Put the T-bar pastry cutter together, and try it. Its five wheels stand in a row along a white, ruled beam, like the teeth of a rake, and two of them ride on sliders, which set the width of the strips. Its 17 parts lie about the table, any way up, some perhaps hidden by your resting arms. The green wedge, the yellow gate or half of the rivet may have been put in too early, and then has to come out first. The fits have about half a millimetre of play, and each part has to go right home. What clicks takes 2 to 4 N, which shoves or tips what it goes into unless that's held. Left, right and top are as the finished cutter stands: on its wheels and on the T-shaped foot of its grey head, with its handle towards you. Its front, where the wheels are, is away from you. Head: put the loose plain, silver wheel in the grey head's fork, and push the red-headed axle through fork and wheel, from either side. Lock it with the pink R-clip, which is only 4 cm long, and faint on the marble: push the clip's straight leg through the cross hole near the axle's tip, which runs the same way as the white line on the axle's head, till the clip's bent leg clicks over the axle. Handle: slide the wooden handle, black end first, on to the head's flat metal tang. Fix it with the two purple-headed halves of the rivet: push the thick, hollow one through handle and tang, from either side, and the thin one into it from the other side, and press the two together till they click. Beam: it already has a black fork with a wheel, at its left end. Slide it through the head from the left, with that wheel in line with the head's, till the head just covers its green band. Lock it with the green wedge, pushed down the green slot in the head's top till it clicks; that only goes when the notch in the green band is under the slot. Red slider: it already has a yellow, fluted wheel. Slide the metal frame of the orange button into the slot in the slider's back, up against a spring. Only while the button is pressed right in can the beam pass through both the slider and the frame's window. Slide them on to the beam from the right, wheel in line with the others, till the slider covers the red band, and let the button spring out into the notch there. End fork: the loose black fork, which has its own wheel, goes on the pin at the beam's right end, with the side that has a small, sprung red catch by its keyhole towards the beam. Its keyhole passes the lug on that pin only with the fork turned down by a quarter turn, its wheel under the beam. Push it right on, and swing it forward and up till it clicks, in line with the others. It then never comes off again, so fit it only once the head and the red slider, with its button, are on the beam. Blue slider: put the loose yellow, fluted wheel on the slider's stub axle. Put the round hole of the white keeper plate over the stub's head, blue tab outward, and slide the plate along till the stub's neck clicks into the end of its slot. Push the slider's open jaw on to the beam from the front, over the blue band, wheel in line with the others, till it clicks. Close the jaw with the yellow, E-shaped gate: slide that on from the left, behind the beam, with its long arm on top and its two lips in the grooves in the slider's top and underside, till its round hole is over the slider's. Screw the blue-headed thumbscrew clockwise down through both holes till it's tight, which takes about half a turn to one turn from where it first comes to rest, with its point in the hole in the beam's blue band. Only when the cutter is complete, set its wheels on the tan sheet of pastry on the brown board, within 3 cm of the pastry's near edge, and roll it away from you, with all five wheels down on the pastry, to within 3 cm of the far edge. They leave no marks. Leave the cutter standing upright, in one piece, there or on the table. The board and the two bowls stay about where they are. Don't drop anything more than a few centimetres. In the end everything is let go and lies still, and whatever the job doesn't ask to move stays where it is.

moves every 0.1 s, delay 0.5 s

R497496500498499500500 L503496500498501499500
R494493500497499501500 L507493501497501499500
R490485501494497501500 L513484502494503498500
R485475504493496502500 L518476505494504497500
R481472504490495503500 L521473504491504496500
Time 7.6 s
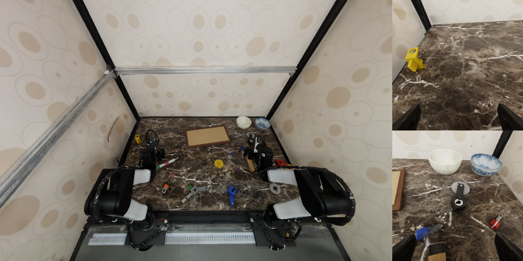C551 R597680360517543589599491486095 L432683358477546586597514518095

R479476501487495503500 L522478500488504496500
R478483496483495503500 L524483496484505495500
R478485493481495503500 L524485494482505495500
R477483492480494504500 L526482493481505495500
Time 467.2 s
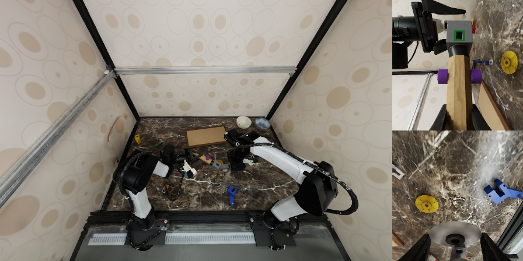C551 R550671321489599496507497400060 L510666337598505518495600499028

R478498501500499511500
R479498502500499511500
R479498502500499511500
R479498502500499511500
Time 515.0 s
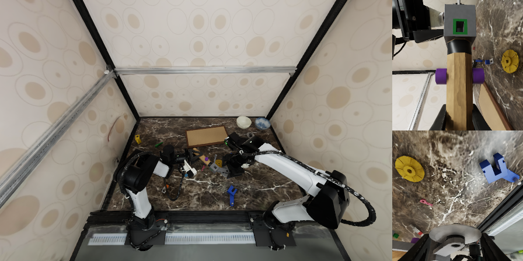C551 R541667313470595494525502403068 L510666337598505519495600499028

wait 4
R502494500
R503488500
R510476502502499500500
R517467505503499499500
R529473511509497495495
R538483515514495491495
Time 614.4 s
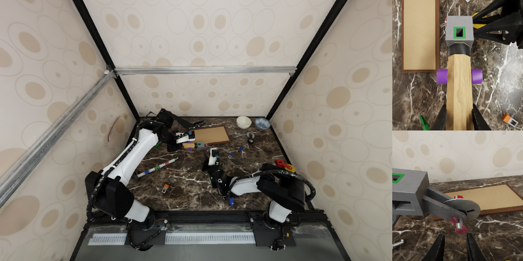C551 R518668341479517596596519518025 L484651340542588521519515403028

R543498502498512495500 L501513498501477500490
R544500507497512494500 L500513497501477500490
R547500512497512494500 L500512497502477500490
R547502514497512493500 L499511498503476501490
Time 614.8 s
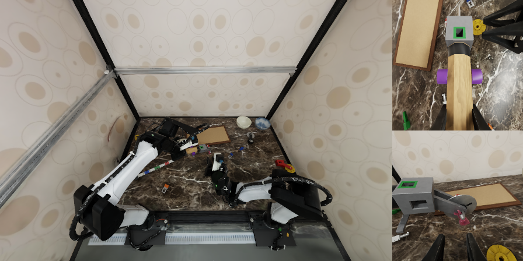C551 R525665334482516597597520514025 L488652333541586530537514408028

R544504514497511493500 L499511498503476501490
R541503514497510493500 L499511499504476501490
R540502515496509492500 L497512499504475501490
R537501515496508493500 L497512500505475501490
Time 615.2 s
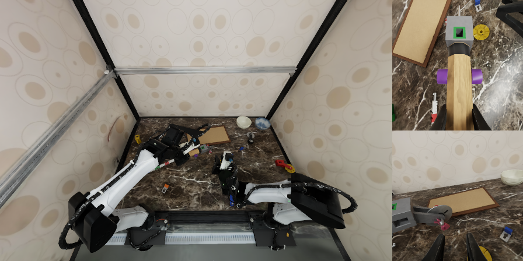C551 R537660336494516599598521503025 L491654329539585536553512416028

R535501517496507493500 L496511500505474501490
R533500518496506493500 L496511501506474500490
R531499519496506494500 L495510502506474500490
R527496519497505495500 L495511500507472500490
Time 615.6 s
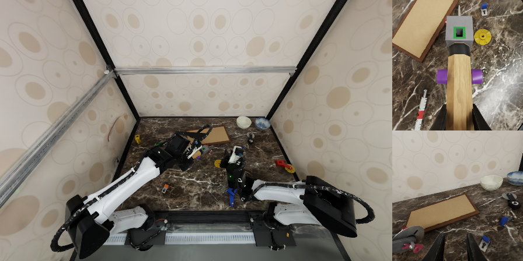C551 R551657342508515598597521488025 L495656325535584542566510426028

R523494519498504497500 L496512499508469500490
R513497512498501497500 L497515497508467500490
R503501506497499497500 L496518498508465501490
R497503502497497497500 L494520500508464502490
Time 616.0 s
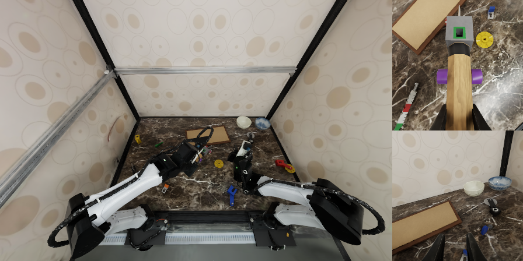C551 R565656348521517596596517476025 L498659321530583548578507438028

R497503501497498497500 L492520500509464502490
R497502501498498498500 L490519500510465503490
R497502501498498498500 L489517500511465503490
R497502501498498498500 L489520501512467503490
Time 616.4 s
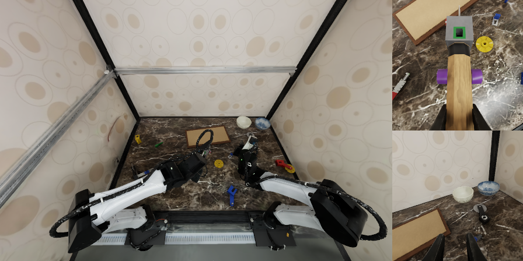C551 R571653353527516595594516470025 L503662315524581554590503457028

R497502501498498498500 L487522503513471504490
R497502501498498498500 L484520505513476506490
R497501501498498498500 L482517509513482508490
R497501501498498498500 L480513512513488509490
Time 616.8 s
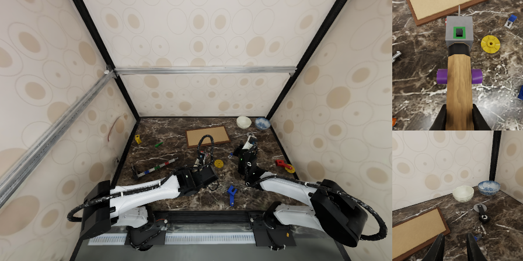C551 R571654353527517595594516471025 L507670310511581557599499483028

R498501501 L480511513513492510490
R498501501 L480511513513495511490
L478512512512497513490
L477510511512498514490
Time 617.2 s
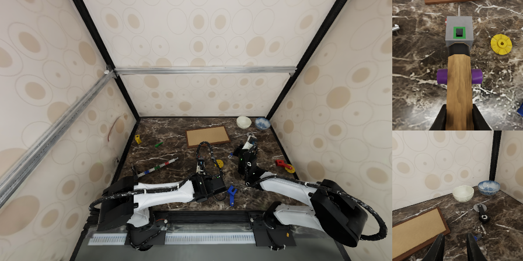C551 R571654353526517595595515471025 L509678307501581558600495505028

L477508511512498514490
L478509511512498514490
L477511511511498515490
L476511510511498515490
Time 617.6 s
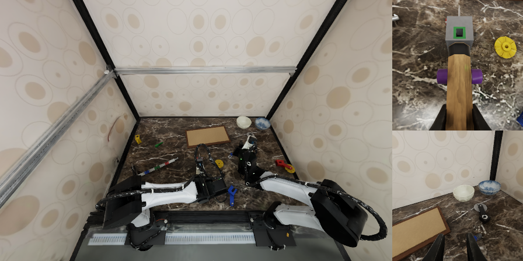C551 R571654353526518595595515471025 L510681308501581559599491510028

L476508510511498515490
L475506509510498515490
L475506508509499516490
L475506508509499516490
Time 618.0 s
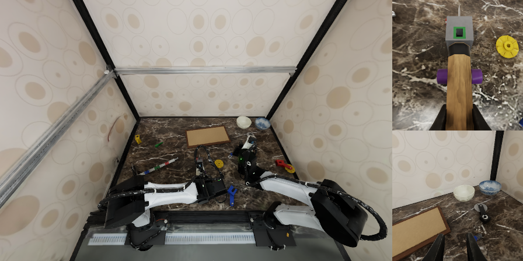C551 R570654353525518595595514472025 L510683308502580560599490510028

L474506508509499516490
L474506508509499516490
L474506508509499516490
L474506508509499516490
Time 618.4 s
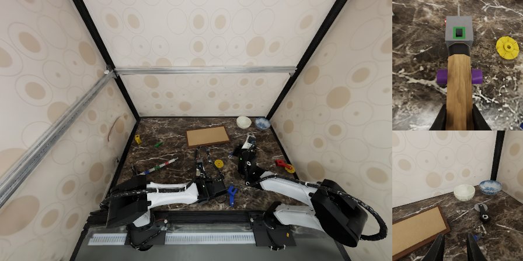C551 R570654353525518595595513472025 L510684309502579561599490511028

L474506508509499516490
L474505508509498516490
L474505507509498516490
L474506507509499516490
L474505507509499517490
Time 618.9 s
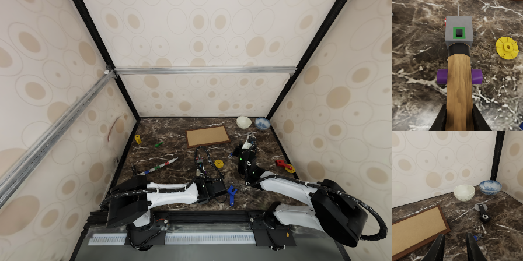C551 R570654353525518595595513472025 L511684309502579561599489511028

L500500500500500500490
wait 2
L492502501502500505490
L488504502503499508490
L490503502502499506490
L496501501501500502490
L499500500500500501490
hold
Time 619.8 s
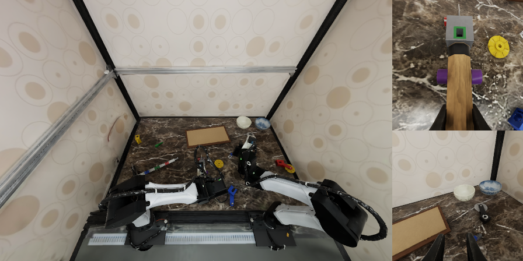C551 R570654353525518595595513472025 L514683308508580559598483511028

L495501501
L493502501502500504490
L491503502502500505490
L491503502502500505490
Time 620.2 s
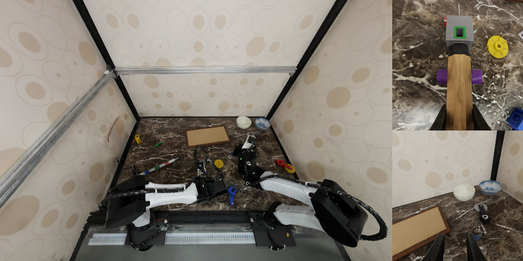C551 R570654353525518595595513472025 L515683308509580559598481511028

L490503502502500506490
L489503502502499506490
L489504502502499506490
L489504502502499506490
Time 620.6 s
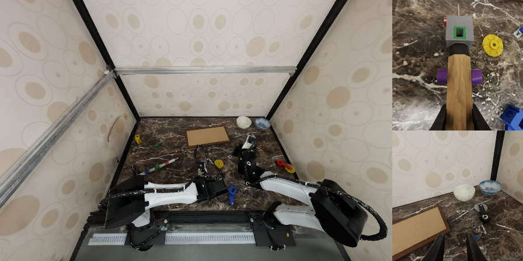C551 R570654353525518595595513472025 L516682308512581558597478511028

L489503502503500506490
L489503502503500506490
L489503502503499506490
L488504503503499507490
L487504503503499507490
L487504503503499507490
L487504503503499507490
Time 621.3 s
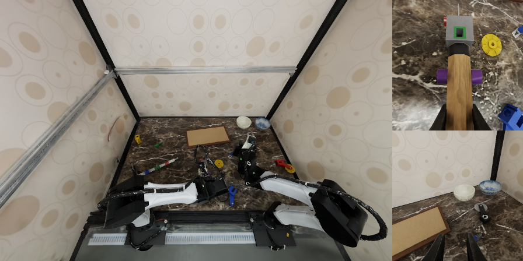C551 R570654353525518595595513472025 L517682307513581557597477511028

L488504503503499507490
L487504503503499507490
L488504503503499507490
L487504503503499507490
L487504503503499507490
L487504503503499507490
L487504503503499507490
L487504503503499507490
L488504503503499507490
L488504503503499507490
L489503503503499506490
L490503503503499506490
L491503503503499505490
L491503503503499505490
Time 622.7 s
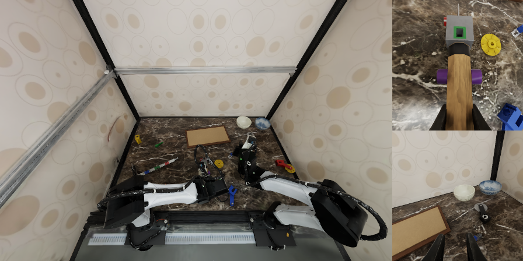C551 R570654353525518595595513472025 L516682307512581557597478511028

L491503503503499505490
L491503503503499505490
L491503503503499505490
L491503503503499505490
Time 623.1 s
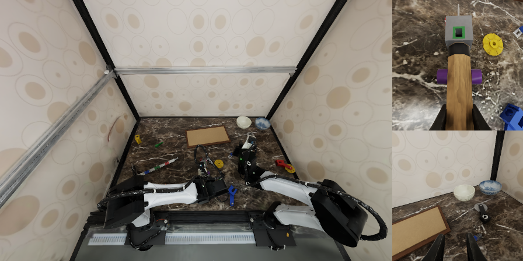C551 R570654353525518595595513472025 L516682307511581557597479511028

L491503503503499505490
L492503503502499505490
L493503502502500504490
L496502502501500503490
L497502501
L498502501
L498502501
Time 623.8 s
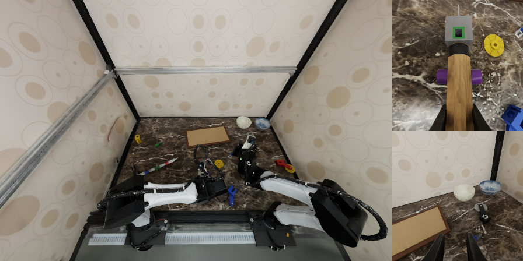C551 R570654353525518595595513472025 L515682308510581558597480511028

L498502501
L498502501
L498502501
L498502501
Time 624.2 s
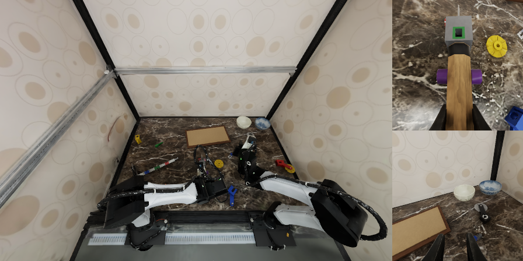C551 R570654353525518595595513472025 L514682308509581559598481511028

L499501501
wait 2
L495501501502500503490
L491502503503499506490
L487503504504499508490
L485504505505499510490
L488502503504500507490
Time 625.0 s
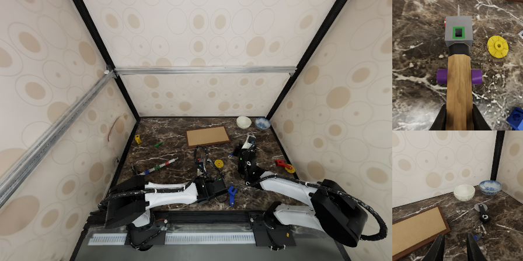C551 R570654353525518595595513472025 L514683308508580559598483511028

L488501503504500507490
L489500503504500506490
L490500503504499507490
L490500504504499507490
L490500504505499507490
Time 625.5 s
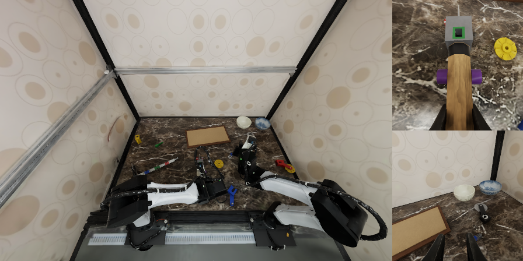C551 R570654353525518595595513472025 L510684309501578562599490511028

L491499504505499506490
L492498503504500505490
L495498503504500503490
L497497502503500502490
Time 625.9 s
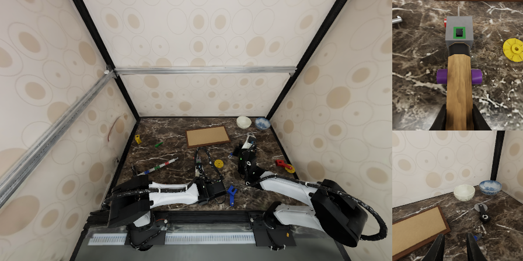C551 R570654353525518595595513472025 L507685310496577564599496511028

L499497502
L499496502
L500496502
L500496502
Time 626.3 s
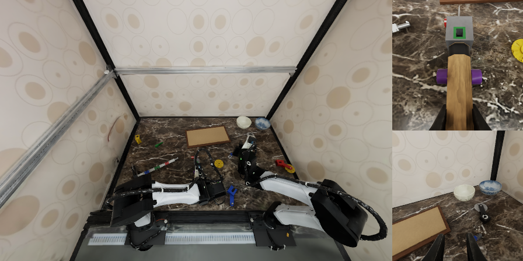C551 R570654353525518595595513472025 L505686310492575565599501512028

L500496502
L500496502
L500496502
L500497502
L501497501
L501498501
L501498500
hold
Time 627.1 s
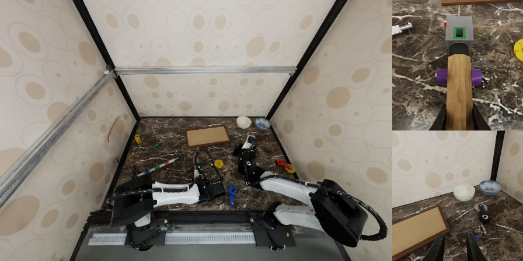C551 R570654353525518595595513472025 L504686310491575566599502512028

hold
hold
hold
hold
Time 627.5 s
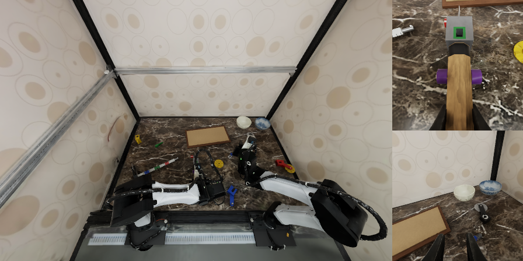C551 R570654353525518595595513472025 L504685311490574567599503511028

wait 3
L501501500
L501503500
L501505500
L501507501
L501509501
L500510500
L500509500
L500506500
L500505500
L500505500
L500505500
L500505500
L499505500
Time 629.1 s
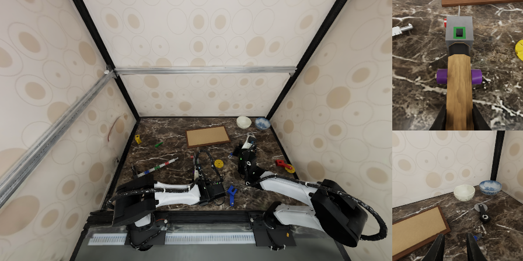C551 R570654353525518595595513472025 L504687311490574567599503511028

L499505500
L499504500
L500504500
L499504500
L499503499
L499503499
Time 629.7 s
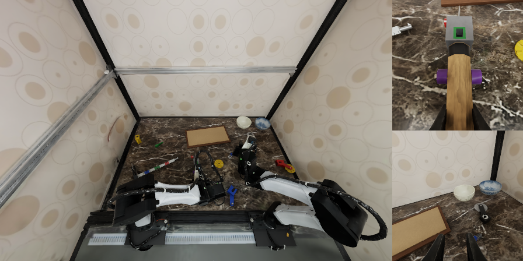C551 R570654353525518595595513472025 L504687311491573567599502511028

L499503499
L500503499
L500503499
L500503499
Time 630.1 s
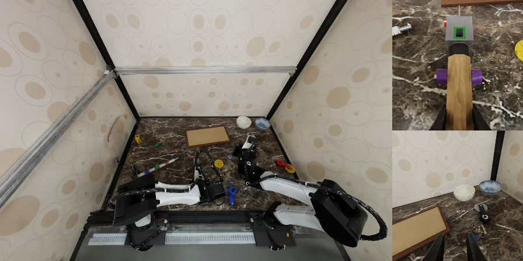C551 R570654353525518595595513472025 L504687311491573567599502511028

L500503499
L500503499
L500502499
L499502499
L499502499
L500502499499500499514
L500502499499500499511
L499502499499500500510
L499504497
L499505496497500500500
L499505496496500500500
L499505496496500500500
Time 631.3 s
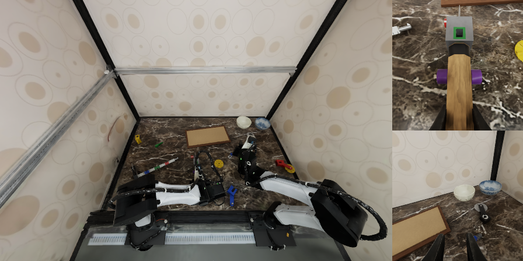C551 R570654353525518595595513472025 L505687311491572569599501512039

L499505496496500500500
L500505496496500500500
L500506496496500500500
L500505496496501500500
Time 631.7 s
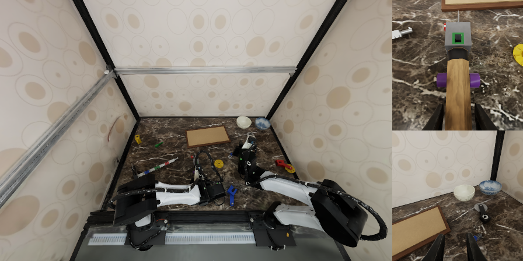C551 R570654353525518595595513472025 L505686312491571570599502512039

L500505496496501500500
L500506496496500500500
L500506495496500499500
L499506495496500499500
L500506495496500500500
L499506495496501500500
L499506495496501500500
L499506495496500500500
L499506495496500500500
L499506495496500500500
R492503494498498500500 L500500493496501500500
R484506488496497500500 L500495490496501500500
R474510479492495499500 L500488486496500500500
R468512474489494499500 L501480485497500499500
R475509476490496499500 L502478487497499498500
R477511475489497499500 L497472486496498499504
R477515472488496497500 L492467485495498500500
R480514474489497497500 L490470486495498500500
R483515475489497497500 L478471488493497500500
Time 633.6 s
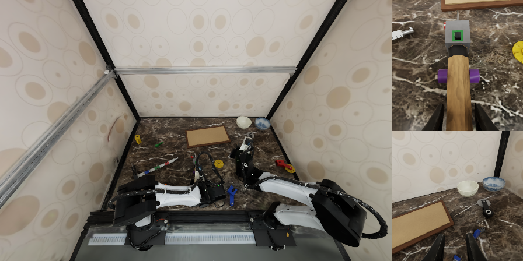C551 R563656349520523595597511477025 L505684309491571570599503510039

R484516476489498496500 L467474491491495500500
R480518473489497496500 L460473492489495500500
R476519471488496495500 L456478493487494499500
R488515478491498495500 L467489494487495500500
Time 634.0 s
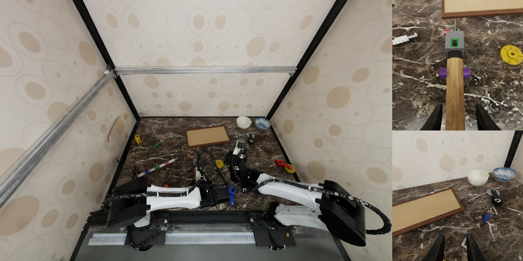C551 R552658342513532594598510483025 L506674307492571570599500510042

R499510487494500496500 L479500492488498501500
R507507493496502496500 L491507490489500503500
R506504495497501497500 L495508490490501502500
R505502496498501497500 L496507491491500501500
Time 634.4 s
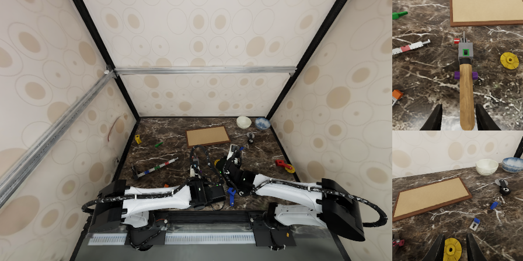C551 R544662335508540591599508488025 L497664306492572569599498514042

R504502497499501497500 L497507492492500500500
R503501497 L497506492492500500500
R503501497 L497506492492500500500
R503501497 L497506492492500500500
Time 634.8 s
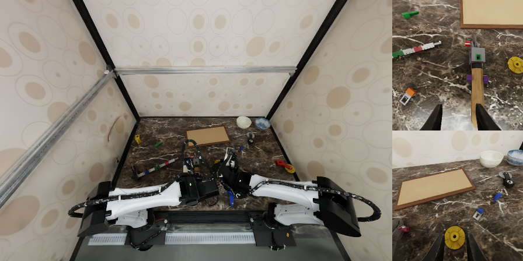C551 R543664332508544589599506488025 L493662306489574566599499517042

R503501497 L497506492492500500500
R503501497 L498506492492500500500
R503501497 L498505493493500500500
R502501497 L499504495495500500500
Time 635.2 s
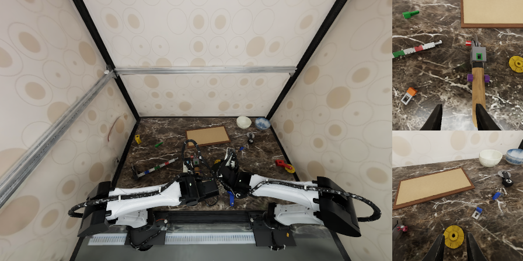C551 R543664332509544589599506487025 L493663306489574566599499517042

R501500498 L499503497496500499500
L500502497496500499500
L500502497496500499500
L500502497497500499500
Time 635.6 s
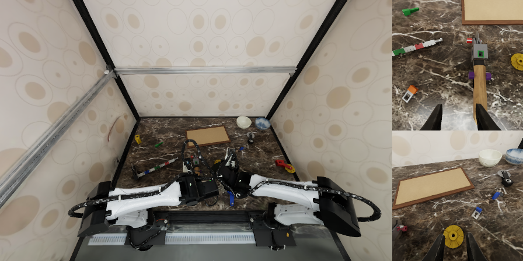C551 R543664332509545589599505487025 L492664305489576564599501516042

L500502497497500499500
L500501498497500499500
L500501498497500499500
L500501498497500499500
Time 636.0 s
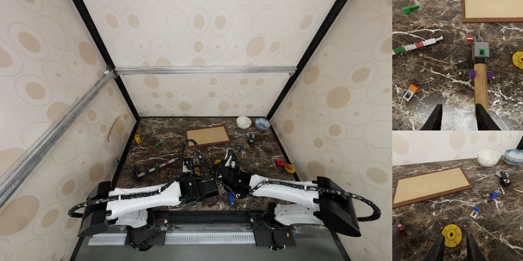C551 R544664332510545589599504487025 L492664305489577563599501516042

L500501497497500499500
L500501497497500499500
L500501498
hold
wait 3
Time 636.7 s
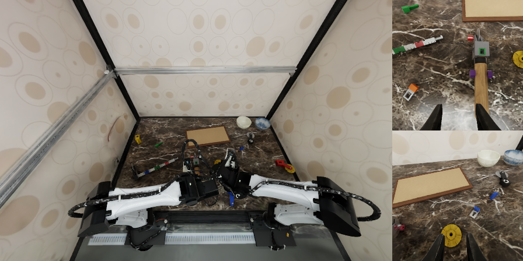C551 R544664331510545589599503487025 L492664305489577562599501516042

L500500500500500500500
hold
hold
hold
hold
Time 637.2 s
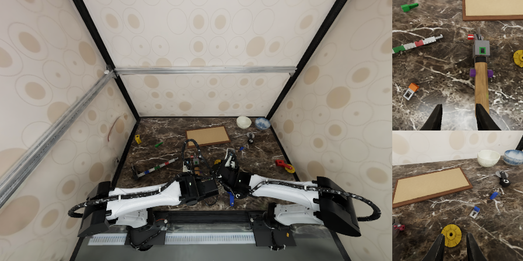C551 R544664331510545589599503487025 L492664305489578562599501516042

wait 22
L494499500
L488499500
L478498500
L469500500
L462500500499500503500
L460498500499500504500
L457495501496499506500
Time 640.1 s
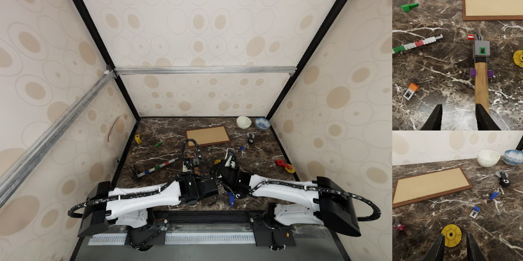C551 R544664331510545589599503487025 L492663305490578562599500516042

L456493502493498507500
L455492501490497509500
L469497498491500507500
L472497498488500506500
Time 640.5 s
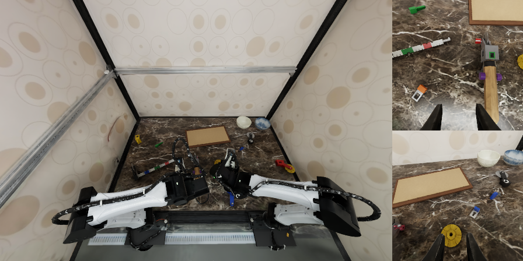C551 R544664331510545589599503487025 L482661305491577563598498518042

L469498499486499505500
L468497501485497505500
L467498500484498503500
L467500501482498502500
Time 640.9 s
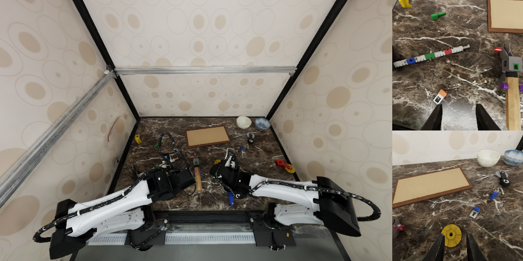C551 R544664331510545589599503487025 L468657307482578559597504524042

L477502500486500500500
L479504501486502498500
L478506503485502497500
L469508507484498494500
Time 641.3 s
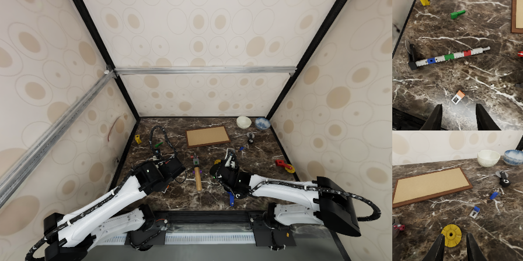C551 R544664331510545589599503487025 L456655309473583549594512531042

L469509510485499493500
L485509509489504493500
L487511511492505491500
L484513515494504489500
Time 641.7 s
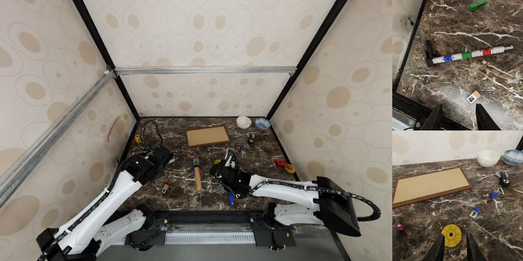C551 R544664331510545589599503487025 L444655310468588535591519537042

L482511516496500489500
L482516519497501489500
L481519521500502488500
L477522522501500488500
